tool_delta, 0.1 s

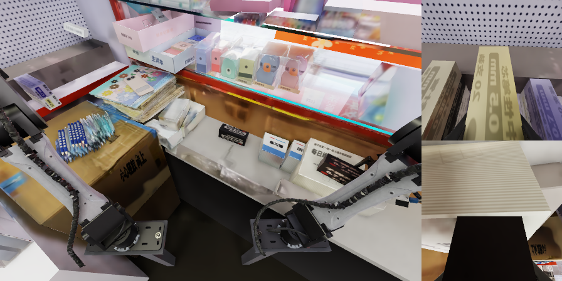R 447 471 253, -41 86 31, -62 -1 -79, 57. L -729 285 488, -81 40 43, 47 -1 88, 45. Camera 624, 1 76 65, 100 -1 0

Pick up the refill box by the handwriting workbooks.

R493503495498499503469 L481497513500497502483
